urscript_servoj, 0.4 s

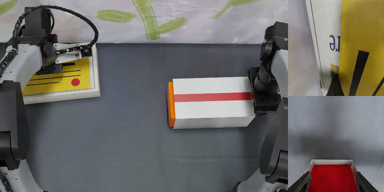R joints -15 98 66 -57 5 75, 285 -319 73, -1 -8 -100, -100 1 1, 74. L joints -1 110 71 -26 -3 85, 443 228 56, 43 4 -90, -90 -6 -43, 0. Camera -61 -6 954, 39 -2 -92, -4 -100 0
servoj([-0.2584, 1.7066, 1.1499, -1.0012, 0.0817, 1.3168]) # right
rq_move(51) # right
servoj([-0.0200, 1.9202, 1.2456, -0.4536, -0.0489, 1.4865]) # left
rq_move(255) # left

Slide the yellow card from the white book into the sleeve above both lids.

servoj([-0.0261, 1.8658, 1.1946, -0.5610, -0.0266, 1.4893]) # left
